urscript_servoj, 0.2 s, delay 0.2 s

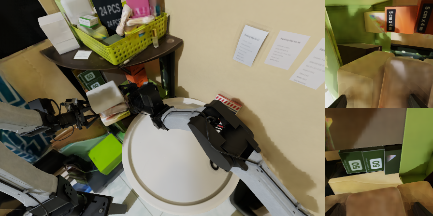R joints 50 154 108 38 -12 92, 426 257 83, 46 88 -13, -12 -8 -99, 82. L joints 36 107 40 7 66 -33, 349 371 58, 70 -62 -35, 27 -23 94, 72. Camera 30 -5 567, 57 13 -81, 13 -99 -7
servoj([0.8766, 2.6851, 1.8887, 0.6637, -0.2116, 1.6027]) # right
rq_move(33) # right
servoj([0.6279, 1.8632, 0.6963, 0.1172, 1.1546, -0.5689]) # left
rq_move(60) # left

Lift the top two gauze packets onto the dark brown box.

servoj([0.8662, 2.6747, 1.8514, 0.7052, -0.2242, 1.5431]) # right
rq_move(35) # right
servoj([0.6069, 1.8874, 0.6798, 0.1718, 1.1331, -0.6073]) # left
rq_move(61) # left
